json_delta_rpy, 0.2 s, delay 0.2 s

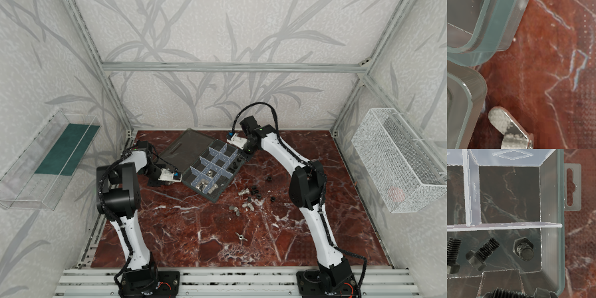R 508 -37 83, 33 24 -91, 81 -56 14, 35. L 399 313 19, 15 -31 -94, -97 12 -20, 19. Camera -117 51 886, 63 0 -77, 0 -100 0

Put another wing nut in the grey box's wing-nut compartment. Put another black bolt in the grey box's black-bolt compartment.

{"right": {"position": {"x": -0.5, "y": -0.1, "z": -1.1}, "rotation": {"roll": -0.1, "pitch": 0.0, "yaw": 0.0}, "grip": 0.25}, "left": {"grip": 0.00}}
